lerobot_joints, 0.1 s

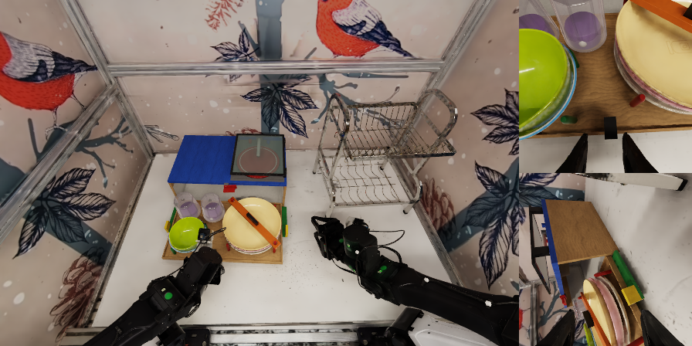R joints 37 67 19 22 8 93, 289 -116 123, 79 42 -44, -39 -22 -90, 57. L joints -41 42 19 -27 -25 -25, 212 215 91, 71 -5 -70, -10 -99 -3, 31. Camera -48 61 797, 64 0 -77, -1 -100 -1
{"right_j1.pos": 36.9, "right_j2.pos": 67.3, "right_j3.pos": 19.3, "right_j4.pos": 22.3, "right_j5.pos": 8.0, "right_j6.pos": 92.7, "right_grip.pos": 63, "left_j1.pos": -41.2, "left_j2.pos": 42.0, "left_j3.pos": 19.0, "left_j4.pos": -27.0, "left_j5.pos": -24.9, "left_j6.pos": -25.1, "left_grip.pos": 34}

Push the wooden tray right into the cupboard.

{"right_j1.pos": 36.9, "right_j2.pos": 67.3, "right_j3.pos": 19.3, "right_j4.pos": 22.3, "right_j5.pos": 8.0, "right_j6.pos": 92.7, "right_grip.pos": 64, "left_j1.pos": -39.3, "left_j2.pos": 44.2, "left_j3.pos": 18.3, "left_j4.pos": -22.4, "left_j5.pos": -21.4, "left_j6.pos": -22.2, "left_grip.pos": 35}
